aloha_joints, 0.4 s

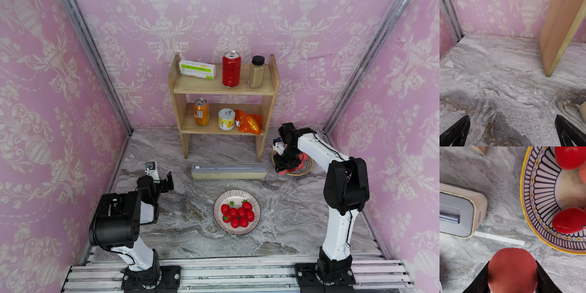R joints 12 116 95 -64 -1 -2, 400 -221 94, 9 4 -100, 24 -97 -2, 44. L joints 6 94 20 53 4 -2, 385 333 81, 93 3 -36, 5 -100 5, 94. Camera -135 73 885, 65 -1 -76, -2 -100 0
[0.098, 1.645, 0.342, 0.930, 0.069, -0.032, 1.00, 0.206, 2.021, 1.659, -1.111, -0.025, -0.041, 0.47]

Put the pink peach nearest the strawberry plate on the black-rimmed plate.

[0.098, 1.645, 0.342, 0.930, 0.069, -0.032, 1.00, 0.347, 1.866, 1.473, -1.020, -0.034, 0.076, 0.41]
